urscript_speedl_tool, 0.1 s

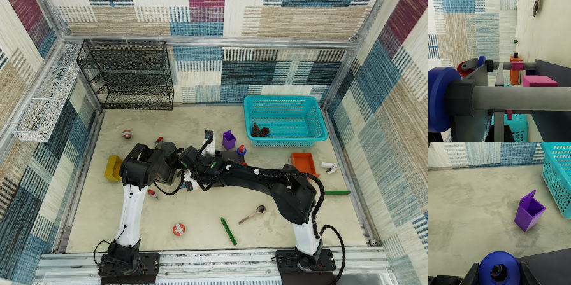R -3 837 543, 10 51 85, 99 -1 -11, 37. L 6 901 510, 99 0 -16, 1 100 1, 6. Camera 982, 1 82 57, 100 -1 0

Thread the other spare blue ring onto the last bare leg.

speedl(in_tool([0.003, -0.001, 0.002, 0.00, 0.00, 0.00]), a=5) # right
rq_move(171) # right
speedl(in_tool([0.000, 0.000, 0.000, 0.00, 0.00, 0.00]), a=5) # left
rq_move(255) # left
